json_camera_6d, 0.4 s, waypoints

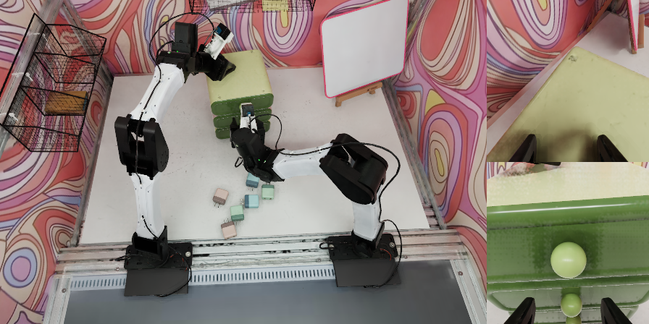R 1 -133 960, -15 -73 67, 99 -11 10, 54. L -52 -314 953, 63 -22 74, 65 67 -36, 51. Camera 933, -2 -47 -88
{"right": {"position": [0.001, -0.133, 0.960], "rotation": [0.003, -0.675, -0.737, 0.989, -0.107, 0.103], "gripper": 0.054}, "left": {"position": [-0.052, -0.314, 0.953], "rotation": [0.417, -0.711, -0.566, 0.654, 0.668, -0.357], "gripper": 0.051}}

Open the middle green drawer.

{"right": {"position": [0.003, -0.113, 0.986], "rotation": [-0.073, -0.703, -0.708, 0.985, -0.163, 0.061], "gripper": 0.053}, "left": {"position": [-0.051, -0.307, 0.960], "rotation": [0.417, -0.730, -0.542, 0.653, 0.655, -0.380], "gripper": 0.051}}
